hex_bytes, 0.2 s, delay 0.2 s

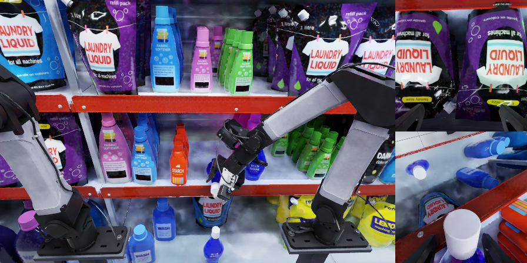R 69 492 512, -46 88 13, -86 -48 19, 59. L -562 294 418, -1 56 83, -100 0 -1, 92. Camera 519, 1 49 87, 100 -1 0

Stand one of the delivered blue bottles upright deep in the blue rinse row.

8008008008008008005FA800800800800800800000
